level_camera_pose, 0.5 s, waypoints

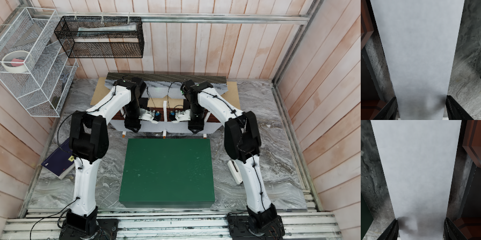R 77 837 537, -1 100 2, 4 -2 100, 59. L -188 838 543, -1 100 0, -4 0 -100, 59. Camera 898, 1 83 56, 100 -1 0
R519709384499600502504498600059 L453709386499600500496500400059

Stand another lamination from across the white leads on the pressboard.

R520709384500600501504499600050 L453709386499600500496500400050
